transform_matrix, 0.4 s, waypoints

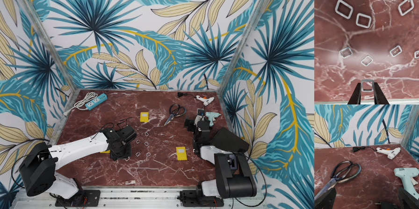R 395 -306 133, 96 -8 -28, -9 -100 -2, 92. L 186 97 69, 7 -8 -99, 11 -99 8, 18. Camera -116 -59 882, 63 -2 -77, 0 -100 2
right matrix: 0.278 -0.089 0.956 0.395 -0.045 -0.996 -0.080 -0.306 0.960 -0.021 -0.281 0.133; gripper: 0.092
left matrix: 0.992 0.107 0.067 0.186 0.112 -0.991 -0.078 0.097 0.058 0.085 -0.995 0.069; gripper: 0.018

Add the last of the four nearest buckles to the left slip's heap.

right matrix: 0.277 -0.089 0.957 0.396 -0.045 -0.996 -0.080 -0.306 0.960 -0.021 -0.280 0.133
left matrix: 1.000 0.003 -0.003 0.243 0.003 -1.000 -0.001 0.251 -0.003 0.001 -1.000 0.076; gripper: 0.000
